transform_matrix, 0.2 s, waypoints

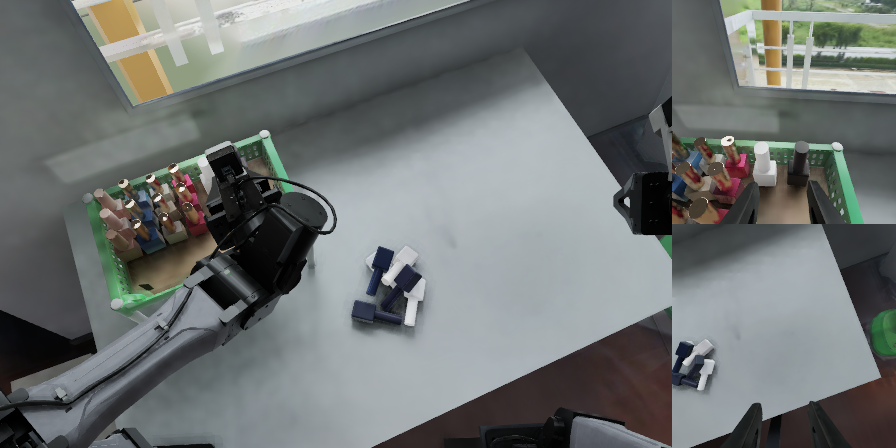R 283 -355 321, 48 2 -88, 0 -100 -2, 35. L 374 155 249, 89 38 -27, 40 -92 2, 36. Camera 31 23 878, 39 -2 -92, -5 -100 0
right matrix: 0.877 0.003 0.480 0.283 -0.006 -1.000 0.017 -0.355 0.480 -0.017 -0.877 0.321; gripper: 0.035
left matrix: 0.239 0.400 0.885 0.374 0.126 -0.916 0.380 0.155 0.963 0.021 -0.269 0.249; gripper: 0.036

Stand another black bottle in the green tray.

right matrix: 0.876 -0.005 0.482 0.282 -0.010 -1.000 0.008 -0.355 0.482 -0.011 -0.876 0.320; gripper: 0.036
left matrix: 0.342 0.228 0.912 0.317 0.087 -0.974 0.211 0.108 0.936 0.007 -0.353 0.249
